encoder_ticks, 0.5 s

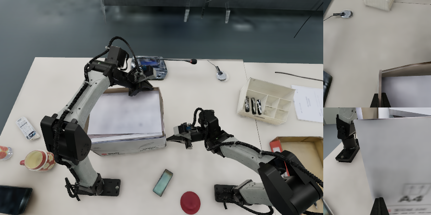R joints 33 93 35 26 -64 -26, 203 2 135, -18 95 -24, 98 17 -6, 0. L joints -12 114 102 -57 50 61, 407 91 210, 7 -80 -60, -99 -10 3, 4. Camera 58 26 835, 38 2 -92, 5 -100 0
2423,3110,2443,2342,1322,1747,0,1908,3341,3206,1401,2613,2745,4

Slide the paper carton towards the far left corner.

2478,3132,2448,2435,1345,1780,0,1892,3345,3207,1403,2634,2759,0
